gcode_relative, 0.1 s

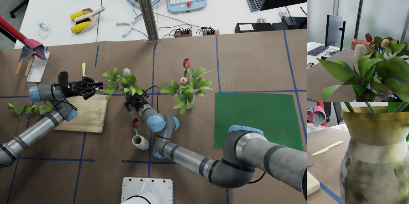R 581 107 57, 69 57 -45, 63 -77 0, 70. L 561 220 237, 22 -94 -25, -95 -27 16, 21. Camera 166 -193 1093, 33 15 -93, 3 -99 -15

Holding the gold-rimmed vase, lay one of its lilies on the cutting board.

T1 G91 G1 X0.0 Y0.0 Z0.0 A0.0 B0.0 C0.0 S29.3
T2 G91 G1 X2.2 Y-7.9 Z-2.4 A0.0 B0.0 C0.0 S20.3
